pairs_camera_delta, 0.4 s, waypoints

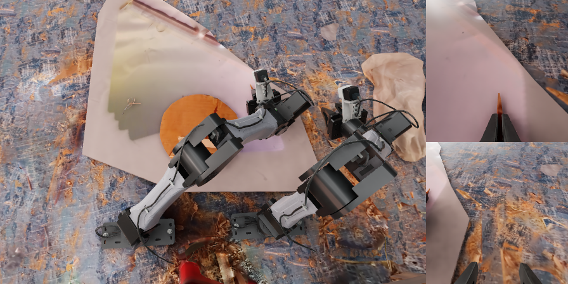R 344 -96 911, -27 -60 75, 95 -30 10, 42. L 132 -157 994, -26 -60 76, 95 -30 9, 5. Camera 913, -1 -31 -95

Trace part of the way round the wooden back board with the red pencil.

R: position x=+1 y=+0 z=+0 rotation rx=-0.4 ry=+0.0 rz=+0.4 grip=+1 | L: position x=-3 y=-4 z=+1 rotation rx=+1.6 ry=-0.8 rz=-0.1 grip=-5
